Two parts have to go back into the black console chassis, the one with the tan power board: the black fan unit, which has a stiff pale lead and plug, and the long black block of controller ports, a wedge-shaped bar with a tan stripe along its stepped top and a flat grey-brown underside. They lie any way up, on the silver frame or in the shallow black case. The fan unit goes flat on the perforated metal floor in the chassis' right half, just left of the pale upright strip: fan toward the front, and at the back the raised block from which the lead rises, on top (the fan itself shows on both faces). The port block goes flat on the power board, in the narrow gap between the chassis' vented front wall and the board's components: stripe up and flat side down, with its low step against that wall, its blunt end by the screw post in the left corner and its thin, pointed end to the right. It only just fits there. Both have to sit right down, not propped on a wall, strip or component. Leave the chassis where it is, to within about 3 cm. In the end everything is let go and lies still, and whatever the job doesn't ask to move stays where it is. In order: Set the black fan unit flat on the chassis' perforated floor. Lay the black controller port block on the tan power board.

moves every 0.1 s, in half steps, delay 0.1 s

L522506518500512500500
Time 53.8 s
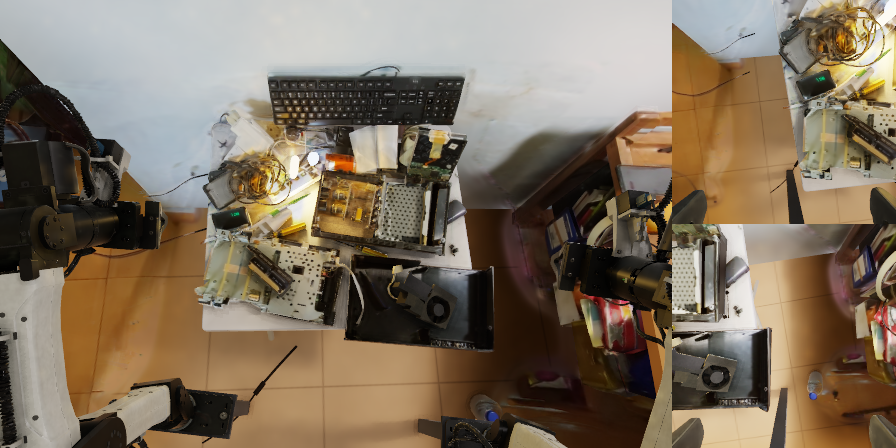C568 R601656298503589546599502489094 L423654313504588547600499494094

L543510537498526502500
L561516553498536502500
L569514562500542502500
L571504560506542501500
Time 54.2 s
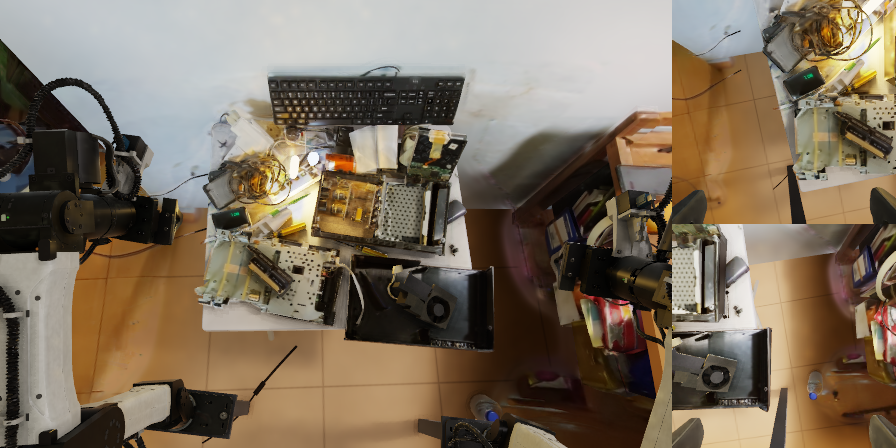C568 R601656298503589546599502489094 L430658319509591541598499481094

L577498556508544501500
L581500551508544499500
L582504549508544499500
L584508543506542498500
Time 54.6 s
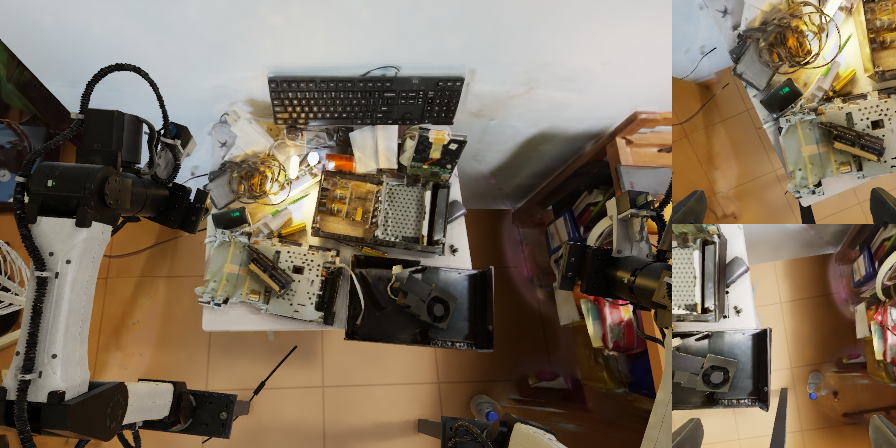C568 R601656298503589546599502489094 L443662327517591538591501459094

L588508541506542498500
L589506537506542498500
L591508534506542498500
L593512528506542496500
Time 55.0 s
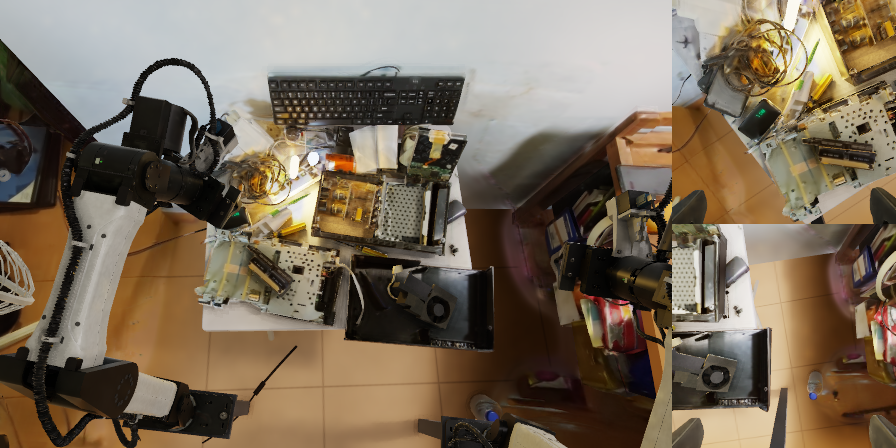C568 R601656298503589546599502489094 L454665332522591534583501444094

L592514524506540496500
L594514520506540496500
L594514518506540496500
L596514516506540496500
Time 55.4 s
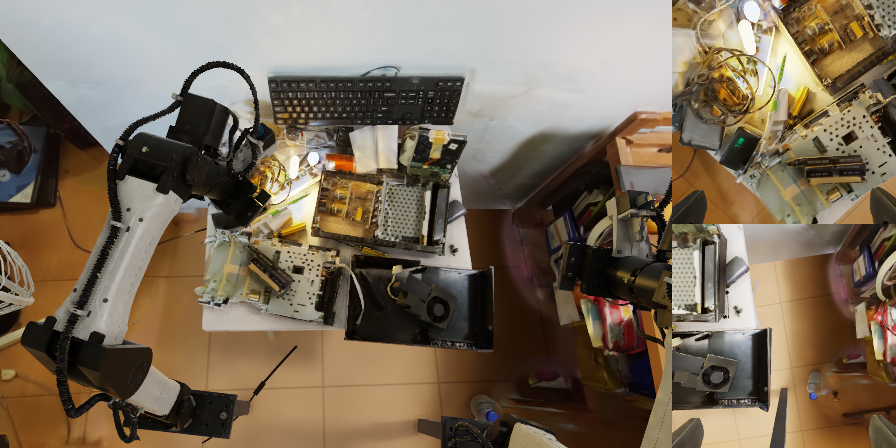C568 R601656298503589546599502489094 L467670334527592529571501429094

L595516512503540494500
L595518508503538494500
L595520504503538494500
L594520498503538494500
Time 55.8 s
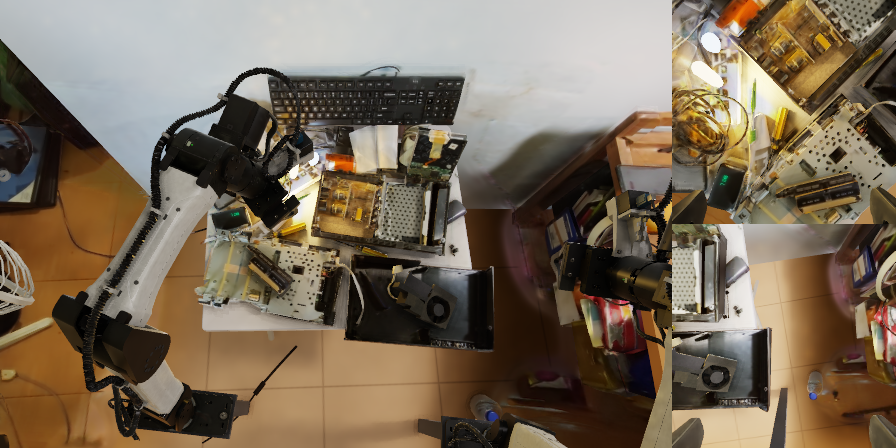C568 R601656298503589546599502489094 L480675335531592524557502418094

L596520496503538494500
L596520492503538494500
L595522490503538494500
L593524484501536494500
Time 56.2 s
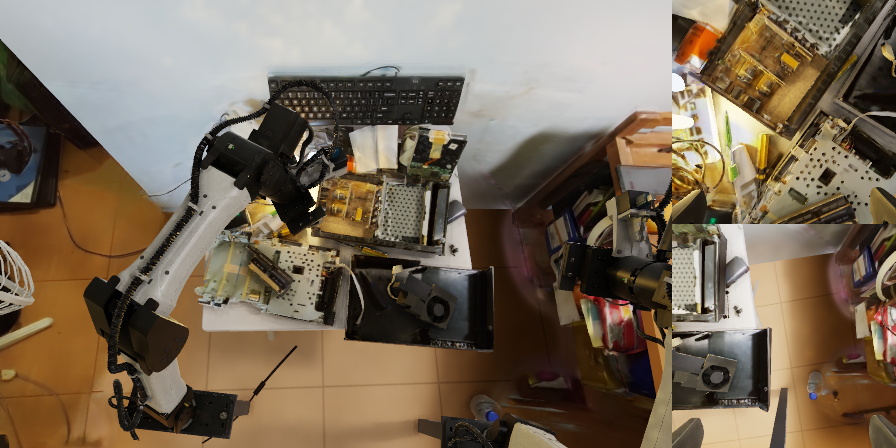C568 R601656298503589546599502489094 L494680333535592517540502409094

L593526482501536494500
L591526478501536494500
L590528476501536494500
L590528472501536494500
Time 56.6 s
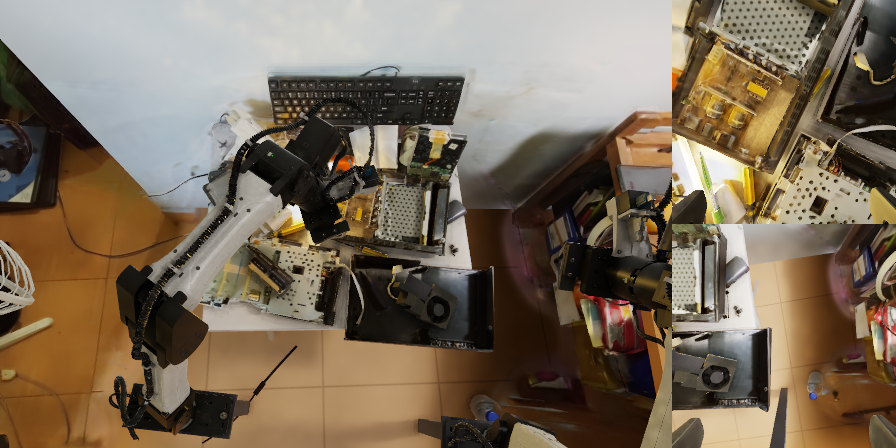C568 R601656298503589546599502489094 L505685330537592512527502404094

L588528471499536492500
L588528467499536492500
L585530465499534492500
L585532461499534494500
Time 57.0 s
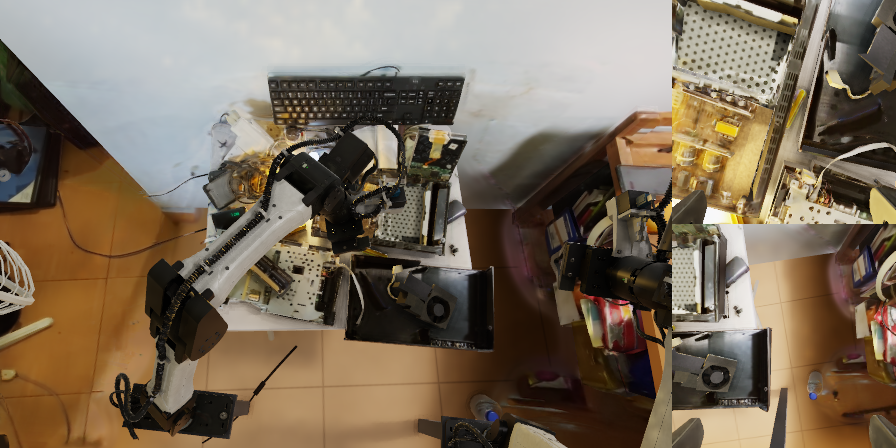C568 R601656298503589546599502489094 L517691326538592506512502401094

L585532457499534494500
L583532455499534494500
L578534451497534492500
L576534449497534492500
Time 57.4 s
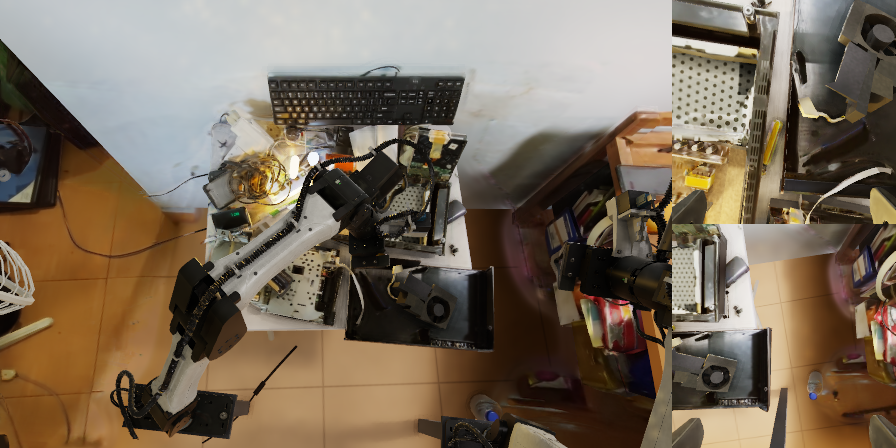C568 R601656298503589546599502489094 L528697319539592501497502400094

L576534447497534492500
L574534446497534492500
L573536442498534494500
L565534442498532494500
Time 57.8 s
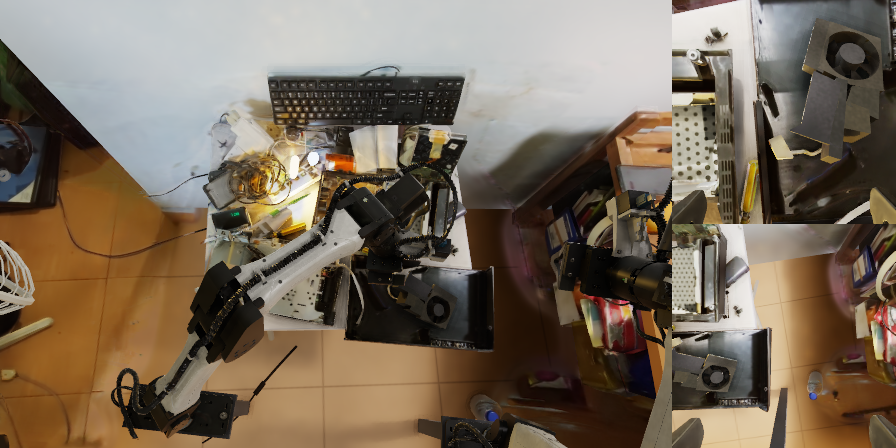C568 R601656298503589546599502489094 L538704312539592495482502402094

L558532447498528494500
L548526454496524494500
L534516469496518494500
L530514475496516494500
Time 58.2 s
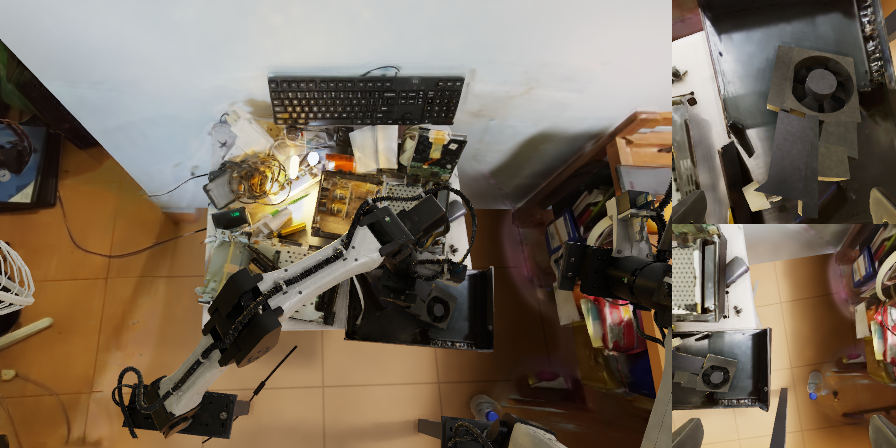C568 R601656298503589546599502489094 L544708305538592491471503404094

L526512476496514494500
L528512474496514494500
L528512470494514495500
L526514470494514497500
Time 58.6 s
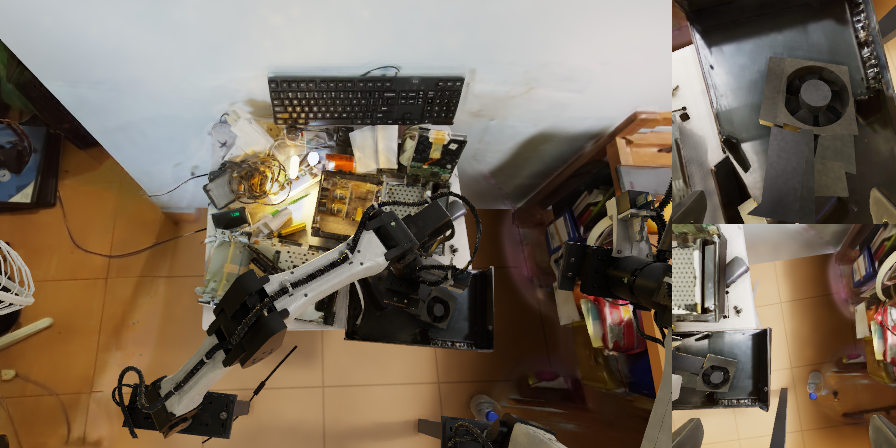C568 R601656298503589546599502489094 L546709303539592490468503405094

L526512474494512497500
L524512476496512496500
L522512474494512497500
L518510476494510497500
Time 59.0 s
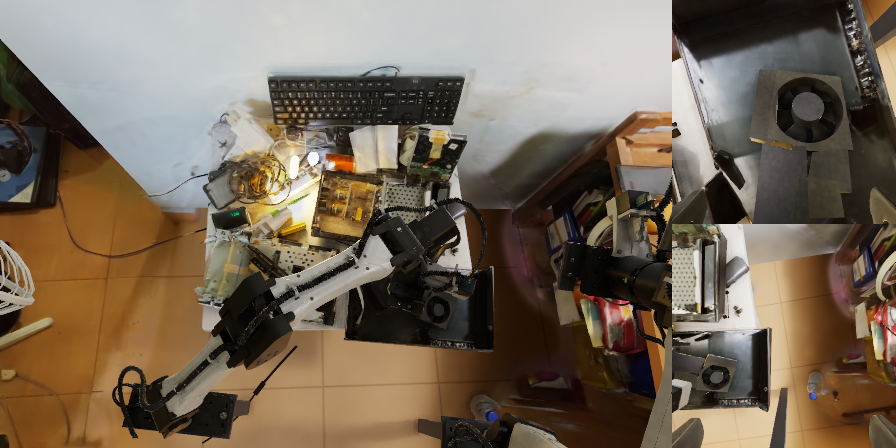C568 R601656298503589546599502489094 L548711301538592489465503407094

L514508481494508497500
L513506485494508497500
L511504487494508497500
L511504485494508497500
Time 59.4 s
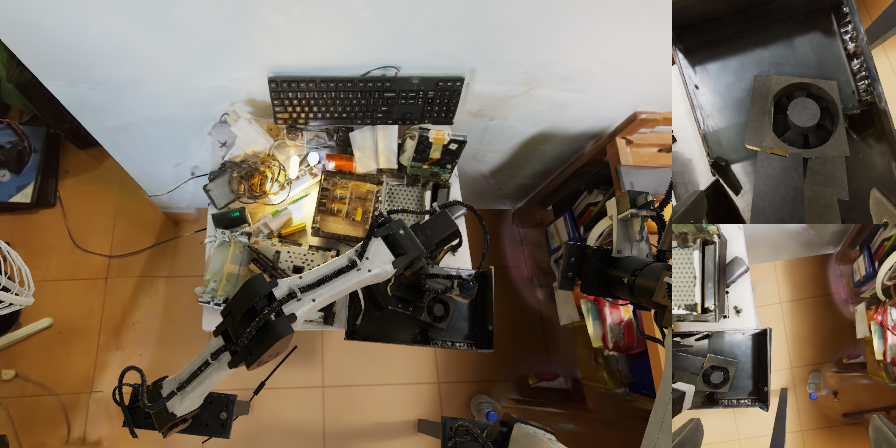C568 R601656298503589546599502489094 L549711301539592489464504407094

L511506485494506497500
L507506487494506499500
L505504490
L503500494
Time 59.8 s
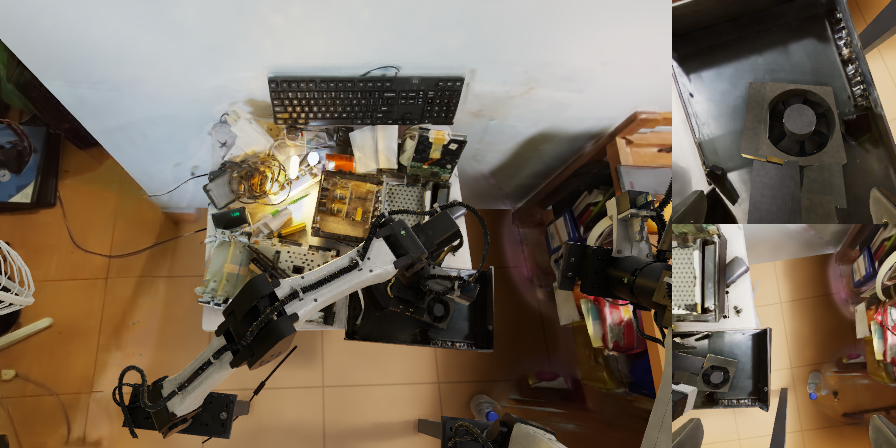C568 R601656298503589546599502489094 L550712300540591486462502408094

L498500496
L496498498
L496500498
L496502498
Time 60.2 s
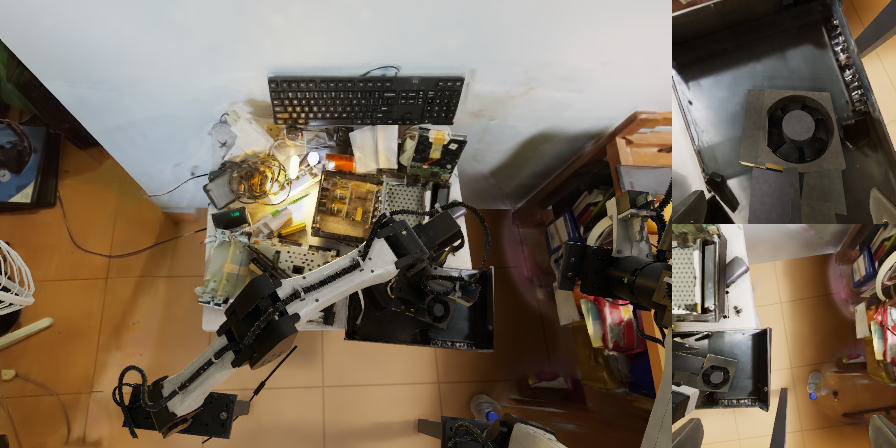C568 R601656298503589546599502489094 L551711299540590485461502408094

L496500500
L496502500
L496502500
hold
hold
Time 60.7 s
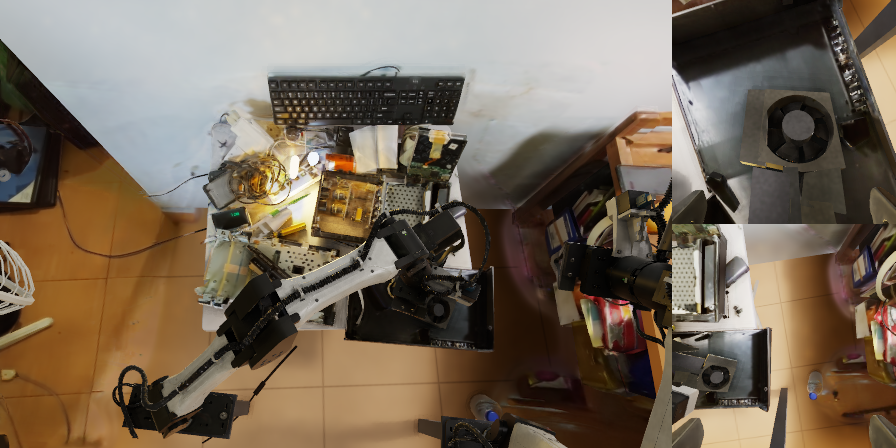C568 R601656298503589546599502489094 L551711299540590485461502408094

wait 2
L502502496
L505502494498500502500
L507506491
L509512491
